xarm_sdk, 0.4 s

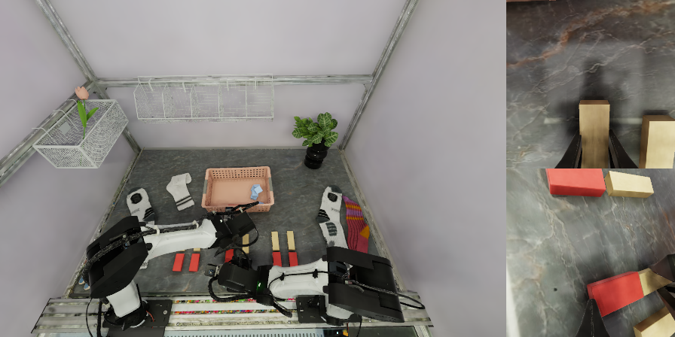R 125 18 19, 43 48 -77, 90 -24 36, 0. L 228 23 15, 31 0 -95, 0 -100 0, 24. Camera -50 -63 790, 64 -1 -77, -2 -100 0
right.set_servo_cartesian([125.1, 18.3, 19.0, 155.0, -32.0, 89.3])
right.set_gripper_position(0)
left.set_servo_cartesian([228.3, 22.5, 14.6, -180.0, -17.8, -0.2])
left.set_gripper_position(216)

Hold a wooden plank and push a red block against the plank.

right.set_servo_cartesian([126.3, 21.0, 17.1, 155.1, -32.0, 90.2])
left.set_servo_cartesian([225.4, 23.5, 13.5, -179.7, -17.4, -0.4])
left.set_gripper_position(0)
